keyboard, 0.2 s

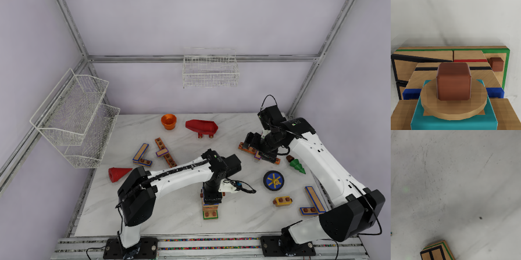R 240 644 430, -20 94 29, 87 30 -38, 87. L 65 761 298, 0 100 0, 7 0 -100, 63. Camera 878, 0 76 65, 100 0 0

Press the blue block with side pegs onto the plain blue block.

R> x1 L> a2 f5 s1 j1 x41
